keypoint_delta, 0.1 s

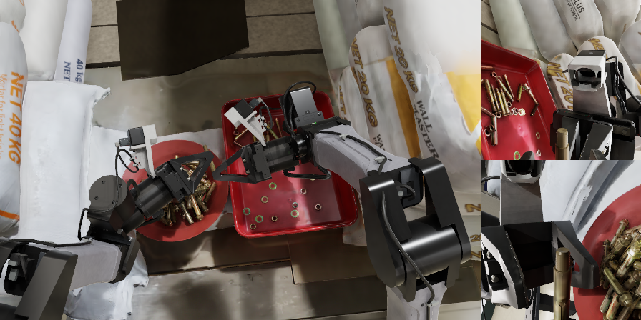R -49 704 317, -96 17 -24, 3 87 49, 8. L -78 687 338, 76 5 65, 35 -88 -34, 40. Camera 934, -1 90 44, 100 2 0

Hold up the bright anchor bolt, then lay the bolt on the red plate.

R500500500500507504500493496 L500500500486535513514465487
